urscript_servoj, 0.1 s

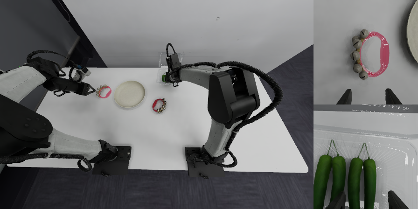R joints 21 122 84 -20 15 17, 495 -102 46, 57 -5 -82, -1 -100 6, 54. L joints 34 103 77 -50 20 51, 351 419 112, 39 -14 -91, -34 -94 0, 41. Camera 60 2 568, 39 2 -92, 2 -100 -1
servoj([0.3740, 2.1335, 1.4671, -0.3503, 0.2540, 0.2897]) # right
rq_move(108) # right
servoj([0.5915, 1.7915, 1.3516, -0.8712, 0.3454, 0.8957]) # left
rq_move(143) # left

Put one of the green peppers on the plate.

servoj([0.3604, 2.1899, 1.5491, -0.4322, 0.2054, 0.3004]) # right
rq_move(110) # right
rq_move(146) # left
